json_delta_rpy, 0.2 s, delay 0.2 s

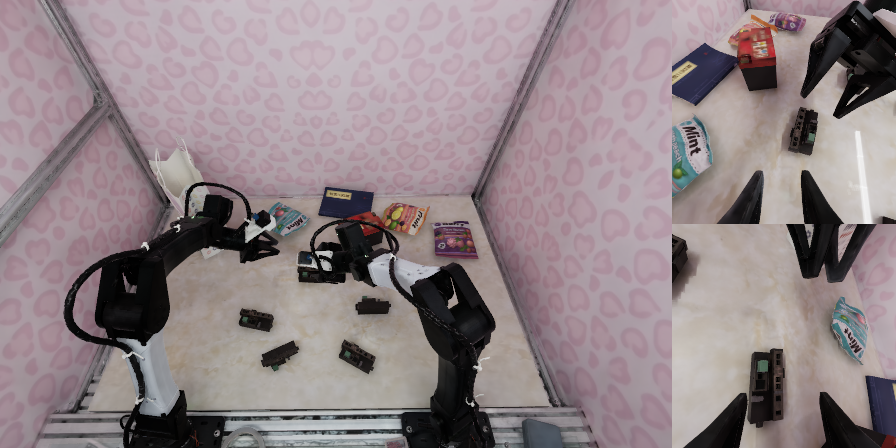R 394 -4 95, 37 68 -64, 89 -6 45, 61. L 431 116 129, 16 -82 -54, -98 -21 2, 32. Camera -121 -61 880, 65 0 -76, -1 -100 -1

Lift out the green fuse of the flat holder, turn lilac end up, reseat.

{"right": {"position": {"x": 13.4, "y": -3.0, "z": -9.8}, "rotation": {"roll": 0.8, "pitch": 4.2, "yaw": -0.3}, "grip": 0.78}, "left": {"grip": 0.34}}
